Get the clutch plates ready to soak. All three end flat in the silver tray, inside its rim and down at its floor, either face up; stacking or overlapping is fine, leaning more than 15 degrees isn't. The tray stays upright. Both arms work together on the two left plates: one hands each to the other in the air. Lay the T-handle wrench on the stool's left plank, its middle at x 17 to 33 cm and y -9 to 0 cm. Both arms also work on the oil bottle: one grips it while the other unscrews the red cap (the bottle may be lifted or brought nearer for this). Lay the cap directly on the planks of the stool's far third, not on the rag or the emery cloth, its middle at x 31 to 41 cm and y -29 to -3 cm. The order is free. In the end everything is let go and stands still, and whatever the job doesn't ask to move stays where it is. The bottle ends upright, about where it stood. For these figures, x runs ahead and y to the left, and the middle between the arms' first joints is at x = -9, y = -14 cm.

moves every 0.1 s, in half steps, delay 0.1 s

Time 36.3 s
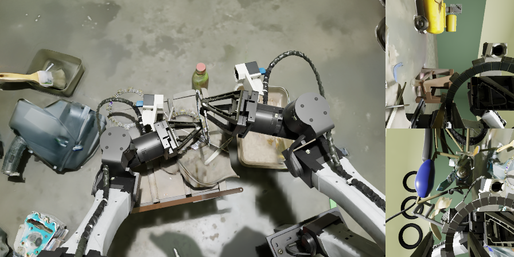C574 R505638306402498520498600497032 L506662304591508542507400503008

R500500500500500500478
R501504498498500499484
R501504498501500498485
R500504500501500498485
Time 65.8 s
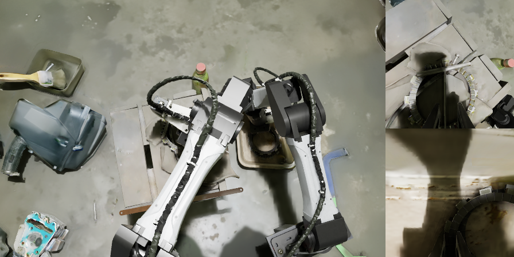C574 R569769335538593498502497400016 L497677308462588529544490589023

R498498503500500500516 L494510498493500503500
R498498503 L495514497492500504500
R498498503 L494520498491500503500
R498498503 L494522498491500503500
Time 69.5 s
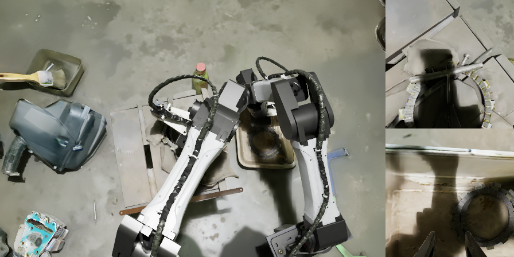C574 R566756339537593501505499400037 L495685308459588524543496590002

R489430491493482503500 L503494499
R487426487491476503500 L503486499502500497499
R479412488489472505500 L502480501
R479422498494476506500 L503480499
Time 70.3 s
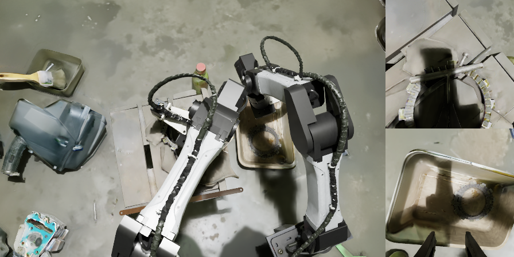C574 R561732339533594506528496404037 L495684308461589523545496589002

R460390485493442507500 L425396498508536484499
R463404480491442506500 L425398505512544482499
R476436479492456504500 L453420505513538487499
R477440477492456504500 L460440502512544489499
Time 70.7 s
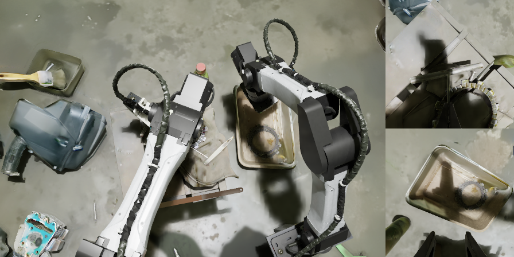C574 R554715339527595513552497415037 L482676306471593525556495583002

R475434476492452504500 L456450497514550490499
R479446481495462504500 L468454498513542492499
R471434483498458506500 L458446501520542492499
R469428482498454506500 L456444504527546492499
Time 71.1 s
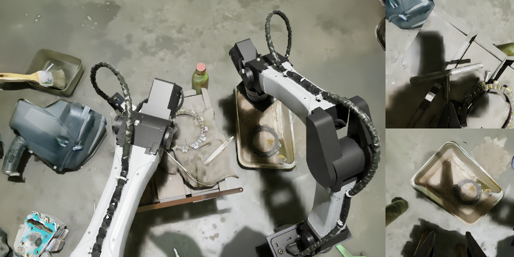C574 R551707337523596514567495426037 L475676303481595526570495571002

R462418477497446508500 L449464490528554495499
R457408478499442509500 L443470491531558497499
R451406479501440510500 L456484502537554498499
R450406481503440509500 L470496509539552500499
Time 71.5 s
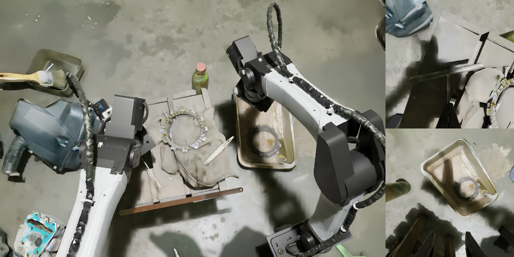C574 R546697334517597517583495444037 L465679297491595531583490555002

R447410479502440511500 L486500517538542501499
R444412479502440511500 L493496524535532502499
R440414481502440511500 L498484532535522502499
R437418479503440514500 L497482529532516502499
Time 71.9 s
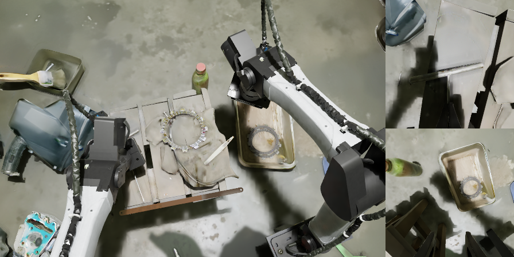C574 R538685331509598520595498469037 L461688294498593536591487539002

R436426476501440513500 L497486522526510501499
R439432476501440513500 L497492515521506502499
R441440477501440513500 L496488509516504501499
R441446477501440513500 L495486504511502502499
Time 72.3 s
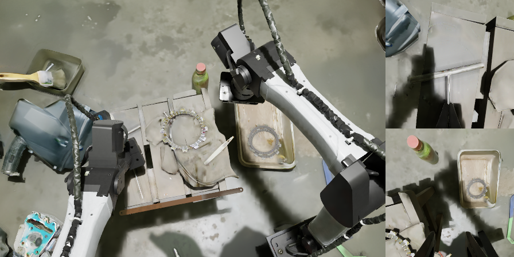C574 R529676328499598520600501497037 L461689296500590544593484534002

R441454477504440512500 L497484501509502501499
R441460477504440512500 L496484499507502500499
R441470480502438511500 L496484499507502500499
R442474483504438512500 L497484498507502500499
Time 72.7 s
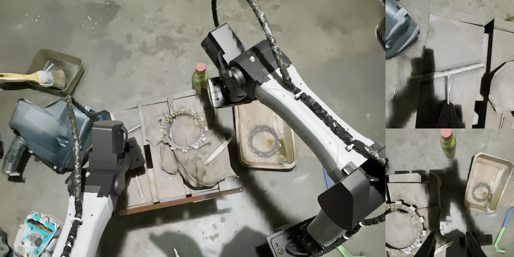C574 R522672324492598517597504524037 L461689297500589546593483533002

R441484484504438512500 L497484498507500500499
R441496484502438511500 L497484501
R440504486502442511500 L498484503
R442510490502444511500 L500484507
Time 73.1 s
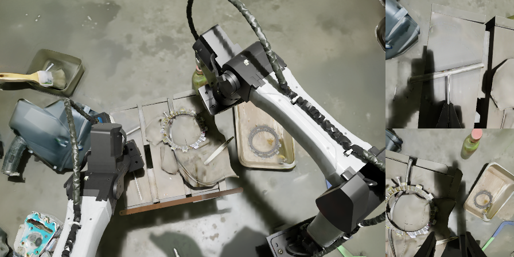C574 R516670321486598514588506546037 L461689296500589546593483532002

R446522490502450511500 L500484507
R450524495504458512500 L500486507
R460522499504468512500 L501490506
R468526500501476510500 L501494506
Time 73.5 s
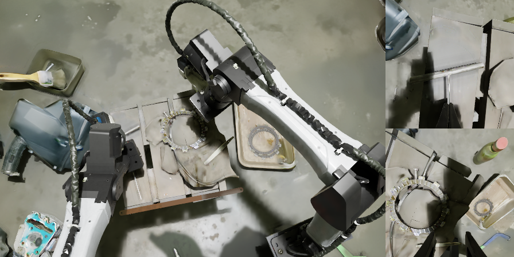C574 R510672318481598510574508567037 L460688296500588547593483532002

R473530501502482508500 L501496506
R474530502500484507500 L501496506
R477528502500488507500 L501496506
R478524504501490510500 L501496506
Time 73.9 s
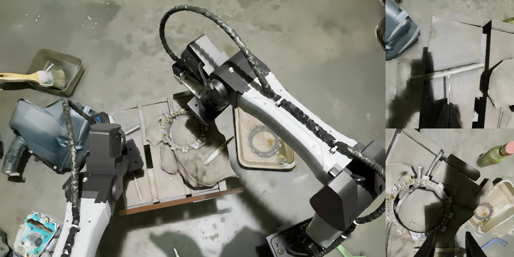C574 R508675317480598509569508572037 L460688296500588547593483532002

R482526502501492510500 L501496506
R482526502500492507500 L501496506
R481518504502492508500 L501496506
R479510505502494508500 L501496506
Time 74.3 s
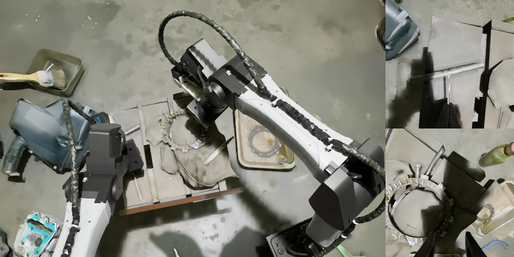C574 R508678317480598508568508573037 L460688296500588547593483532002

R483510503502494508500 L501496506
R484510502500494507500 L499496504
R484510502500494507500 L501496503
R484508502500494507500
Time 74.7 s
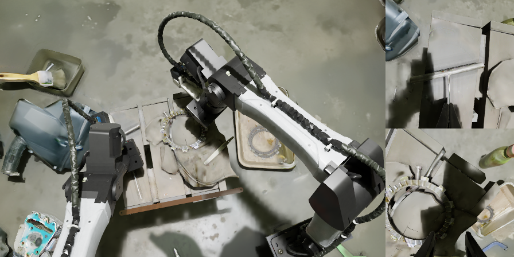C574 R508678317479597508568508573037 L460688296500588548593483532002

R487506501500496507500
R490506501
R494504501
hold
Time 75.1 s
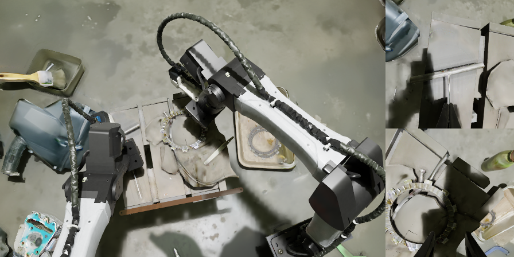C574 R506679318476597508566510575037 L460688296500588548593482532002

hold
hold
hold
hold
R502508501 L500500500500500500519
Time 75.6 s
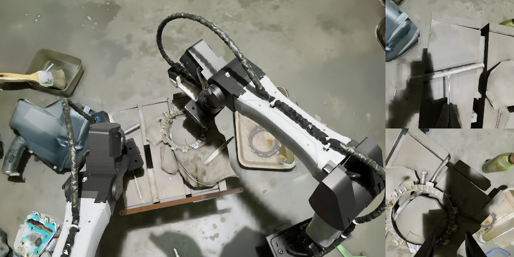C574 R505679318475597508565511575037 L460688296500588548593482532002

R500512500 L500500500500500500519
R499512502 L500500500500500500514
R498514503
R498514503
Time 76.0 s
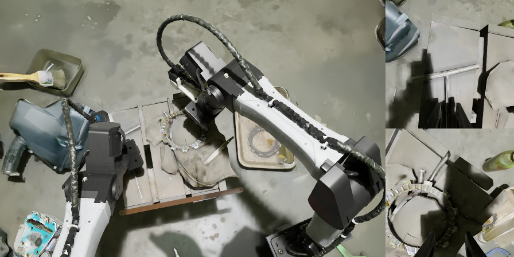C574 R506681318476597507566511575037 L460687297500587549593482532020

R498510503
R498512503
R495510504
R498510503
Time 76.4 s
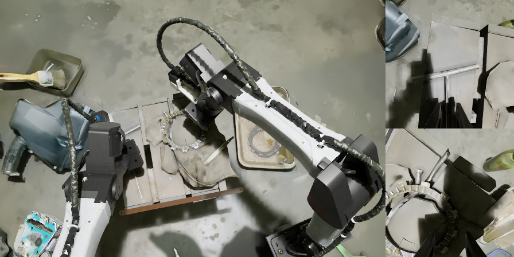C574 R506683318476597507566511575037 L460687297500587549593482532020

R498512503
R498512503
R498510503
R498512503
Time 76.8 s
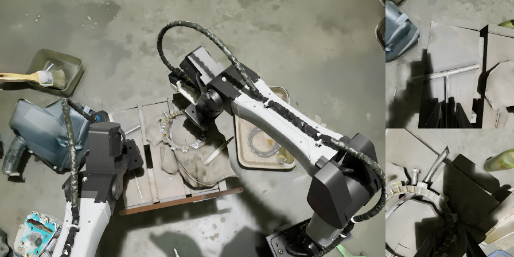C574 R506685318476597507566511575037 L460687297500587549593482532020

R496514502
R498512503
R498512503
R499514502
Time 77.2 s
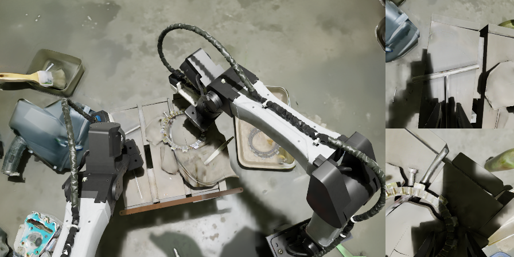C574 R505687318476597507565511575037 L460687297500587549593482532020

R499514502
R500500500 L500500500
hold
hold
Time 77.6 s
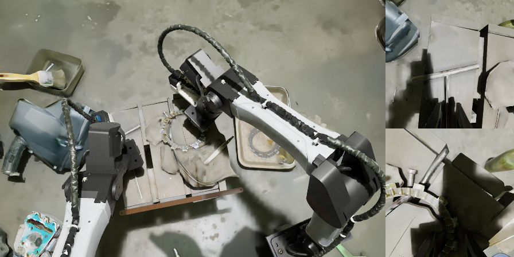C574 R505688318475597508565511575037 L460687297500587549593482532020

hold
R500498500500500500463 L500494500
R500498500500500500463 L499488502
R504500501501500498484 L501476503500502500500
R506500502501500498492 L502468504501504503500
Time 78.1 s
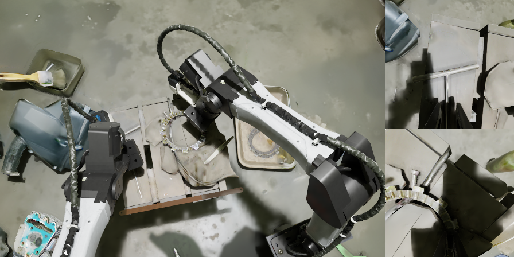C574 R505688317474596507565512575009 L460687297500587548593482532020

R506500502501500498492 L506456502499510504500
R504500501501500498492 L508448498498516506500
R503488502 L512448493498526511500
R503476502 L515452488496532514500
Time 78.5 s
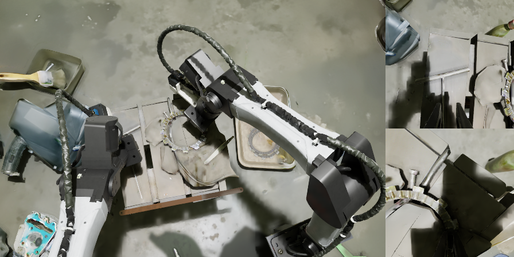C574 R505688318475596507565511575009 L460681298500587549594483530020

R508450506499508502492 L519464482494538516500
R512424511499514504492 L524472482493540514500
R526412515499528509492 L525478481493542514500
R543410519498542513492 L526478483494542516500
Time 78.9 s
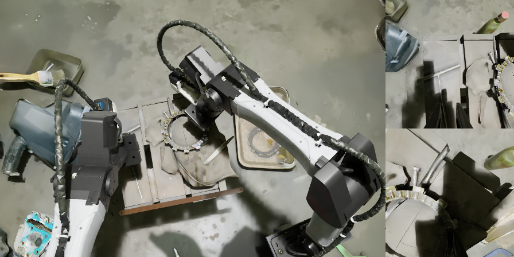C574 R506684318477597507567511573009 L462673298502587549598490515020

R557422516496552517492 L526480483494542516500
R558426515497556519492 L526482483497544515500
R554442510497556522492 L524482485497544515500
R551462503494556520492 L524484485498544513500
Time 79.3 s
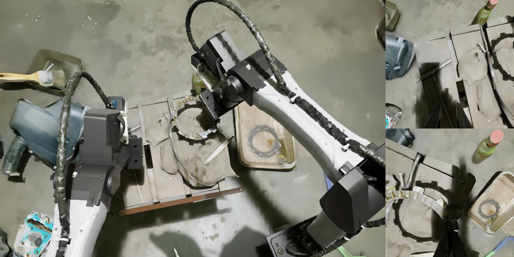C574 R515676321476596511582515555009 L465671296504589546600497497020

R547476505493556522492 L525482488498544513500
R544478513496556524492 L525484488498544513500
R545482516499556523492 L525486488498544513500
R545482518500558524492 L526488486498544513500
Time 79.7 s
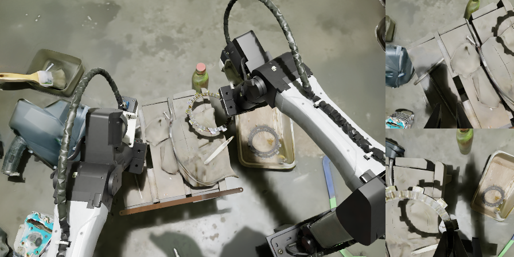C574 R526677321475596512594521529009 L468668295507589545598503479020

R545488523503556524492 L526492486498544513500
R547494527502556523492 L526492486499544512500
R550504529503556521492 L526492486499544512500
R550510529503556521492 L526492486499544512500
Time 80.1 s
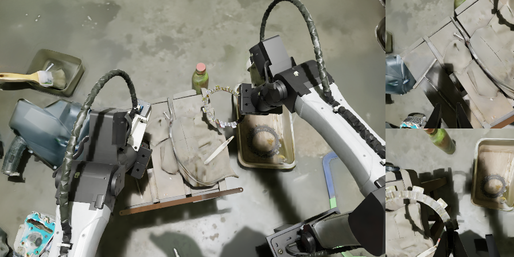C574 R536680322475595516597526500009 L470667293509590543591510461020

R551516527502554518492 L528490487499544512500
R550518529503552517492 L528492487501544510500
R549522531505552513492 L525494488501544510500
R548528530504550512492 L526496486501544510500
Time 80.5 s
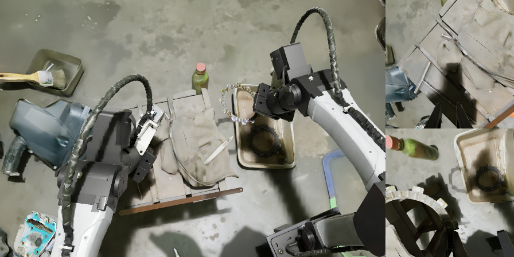C574 R546687323476596517593528475009 L473666292511590542583514447020

R543536529503552507492 L526494486501544510500
R541542532501552503492 L528492487501546510500
R538554530496554499492 L528494487501546510500
R540566527492556494492 L526494486501546510500
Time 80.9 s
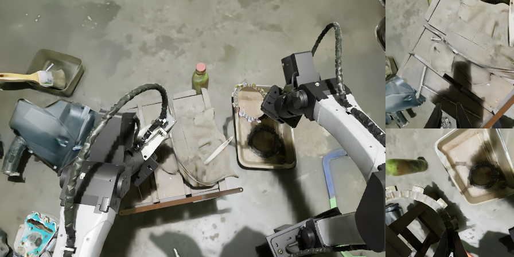C574 R553695323479596519583528453009 L475665291514591540571519432020

R538572523491556492492 L527498485499544509500
R534572521492556487492 L527498485499544509500
R533572520494558484492 L527498485499544509500
R531574518493558481492 L527500485499546509500
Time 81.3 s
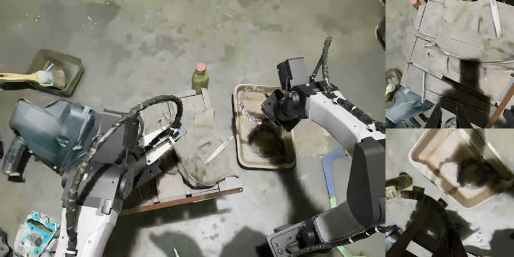C574 R559709324490598514568517429009 L478663290516591538554525419020

R529576515494556477492 L527502485499546509500
R525578512495556475492 L528504483497546508500
R520576513499552473492 L528504483497544508500
R519572518503550473492 L528504483496544509500
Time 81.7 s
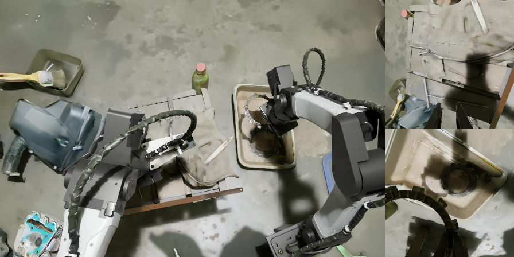C574 R563724322504600506549503413009 L480662288519591537536529411020

R518570524508546474492 L528506483496544509500
R517570526511542473492 L527508482496544509500
R516572523511538476492 L527512482494544508500
R515574520511534476492 L527514482493544510500
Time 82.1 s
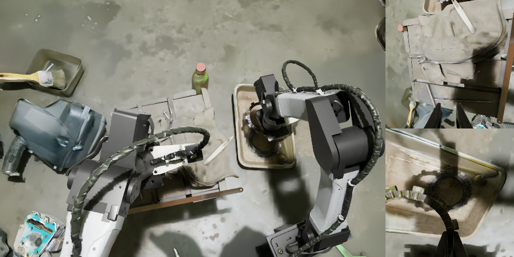C574 R565738321518598501531495405009 L483660286520591535517532407020

R515574520512528479492 L527514482493546510500
R514576519513524480492 L527516482493544510500
R510570517513520485492 L524520482492540509500
R509562516513516487492 L523520484491536506500
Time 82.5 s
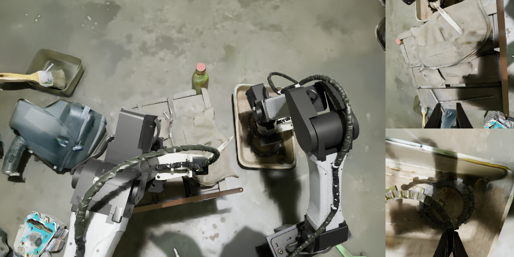C574 R567751320527596499518493402009 L485659285521592533498534406020

R508548517512512489492 L519518486491530506500
R507538519511508491492 L518520488489524505500
R505532518510506492492 L518518488491520503500
R504526515509504494492 L515520488491518503500
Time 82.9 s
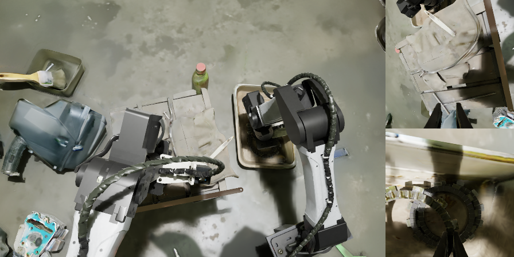C574 R568760320530595499513495401009 L487658284522593530485534407020

R505522511506504494492 L512520489491516503500
R503516509504502493492 L511520491489514502500
R503516509504502493492 L513520492490512501500
R503516509504502493492 L513520492490512501500
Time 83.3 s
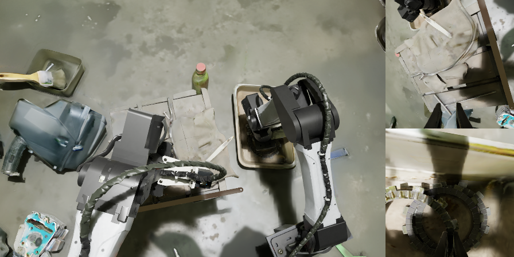C574 R568764320530595500512497401009 L488658283522593529480534408020

R506518506503502495492 L513520492489512502500
R506516506503502495492 L513520492489512502500
R506508506503502495492 L513520492490510501500
R504504508503502495492 L510522492490508501500
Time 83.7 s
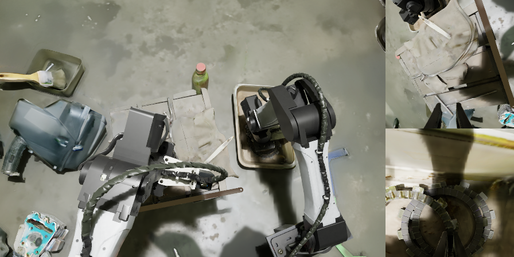C574 R568767320530595501512497401009 L488658283522593528477533409020

R504500508503502495492 L508522491490506501500
R504500508503502495492 L508522491490506501500
R506500506502502494492 L508518491491504499500
R506500506502502494492 L506514494493504500500
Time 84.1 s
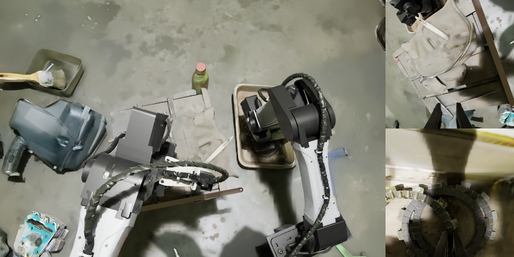C574 R568767320530595501512498401009 L489660283522594526475531408020

R505500503 L503508495
R504500498 L502504497
R503500495
R502500494
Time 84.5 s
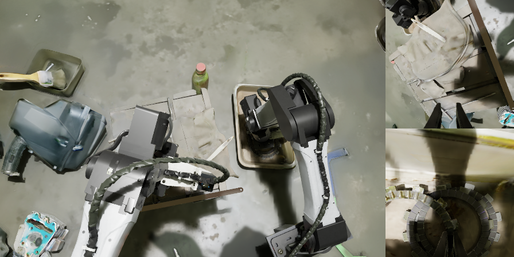C574 R568767322532595503511499401009 L489661282522595524474529408020

R501500496
hold
hold
hold
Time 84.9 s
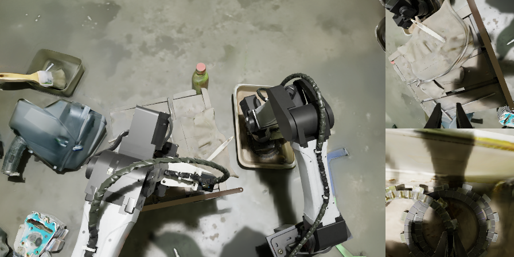C574 R569767321533594502511498401009 L489661282522595524474529408020

hold
hold
R500500500500500500540
R500500500500500500540
R500500500500500500540
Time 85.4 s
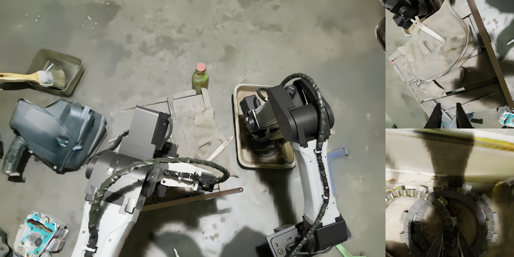C574 R569767321533594502511498401033 L489661282522595524474529408020

R500500500500500500540
R500500500500500500540
R500500500500500500521
hold
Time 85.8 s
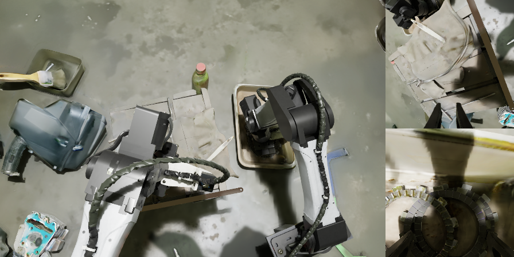C574 R569767321533594502511498401091 L489661282522595524474529408020

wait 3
R499490502
R498478503
R494454508499500504500
R492428516500500507500
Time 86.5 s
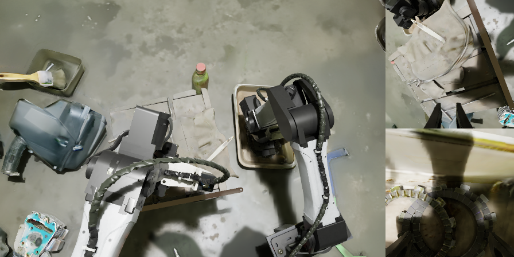C574 R569767320533594500511496401093 L489661282522595524474529408020

R474392531497500519500
R459370543495502533500
R447380546490500544500
R444400544486502553500
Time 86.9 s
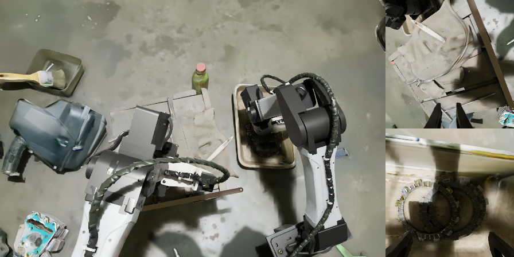C574 R565754325527596500511497401093 L489661282522595524474529408020

R443426534481500557500
R439438526480498559500
R434438530483498561500
R432438536486498563500
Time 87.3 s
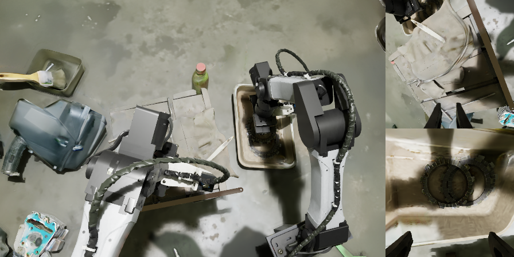C574 R558744333503600494510493401093 L489661282522595524474529408020

R432442536488498564500
R435448536487498566500
R434454530487496566500
R434454530487496566500
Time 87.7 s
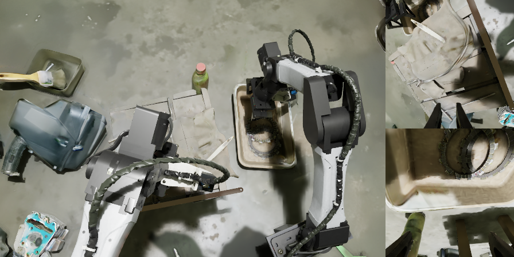C574 R550735343476597492511494401093 L489661282522595524474529408020

R431450531489498567500
R431448535491498567500
R429452537493500568500
R429454537492500569500
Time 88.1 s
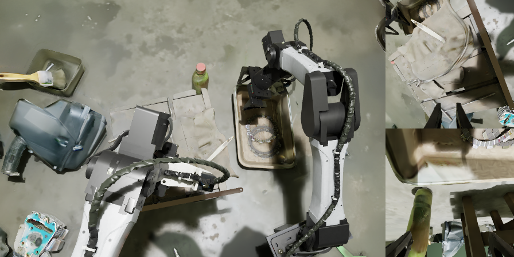C574 R542731349455588488513494401093 L489661282522595524474529408020

R429458537492500569500
R432458536492500569500
R437456532493502568500
R444454530494504563500
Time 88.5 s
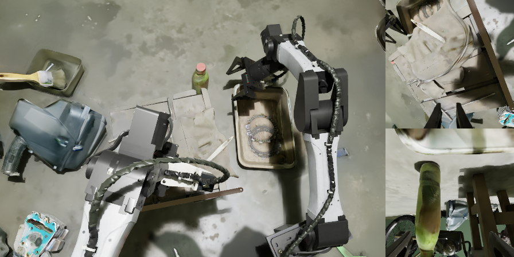C574 R531728357430570486514495401093 L489661282522595524474529408020

R454454525496504555500
R464454524496504548500
R470456523498504542500
R474460521499504538500
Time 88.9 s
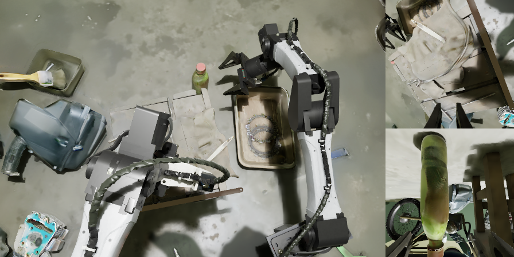C574 R525726361418555486514496401093 L489661282522595524474529408020

R477464516498504535500
R482468512497504529500
R484468513498504528500
R484470516500502529500
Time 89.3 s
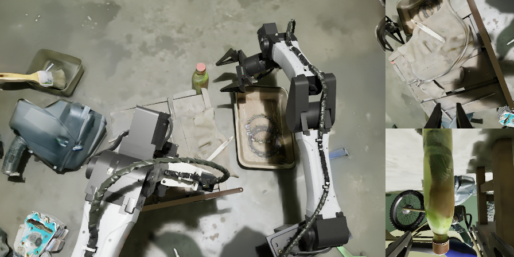C574 R523724363413547487513496401093 L489661282522595524474529408020

R484468520502502530500
R487472515502502526500
R491474506498502521500
R495474504498502518500
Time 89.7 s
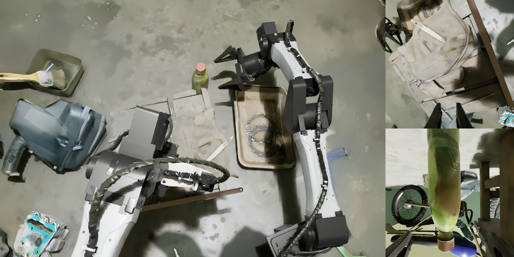C574 R521723365410542488512497401093 L489661282522595524474529408020

R497476505500502517500
R497476505500502517500
R497476505502502516500
R498480503501500513500
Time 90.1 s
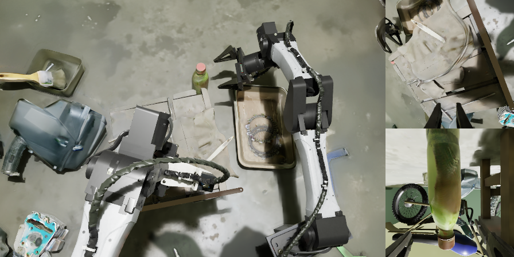C574 R521723365409540488512497401093 L489661282522595524474529408020

R496484502501500510500
R498484503503500507500
R499492502
R501496503
